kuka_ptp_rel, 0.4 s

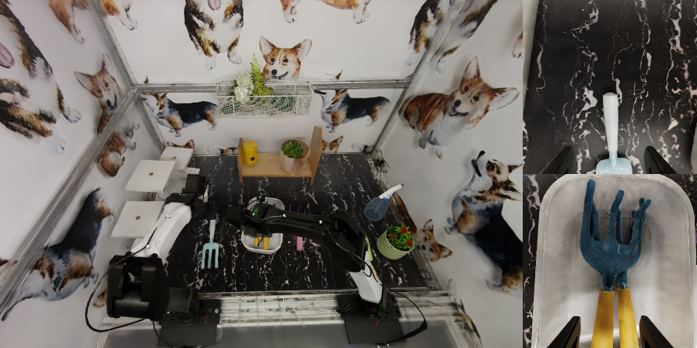R joints 62 122 101 -59 29 69, 273 58 95, 49 -11 -87, -15 -99 4, 50. L joints -6 80 58 -44 -2 -6, 317 273 133, 40 -1 -92, -1 -100 0, 56. Camera -114 66 872, 64 -2 -76, -3 -100 0

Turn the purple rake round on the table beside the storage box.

R: PTP_REL {A1 -4.89, A2 -8.74, A3 -9.95, A4 1.27, A5 -5.53, A6 -12.15}
R: GRIP(50.5)
L: GRIP(55.2)
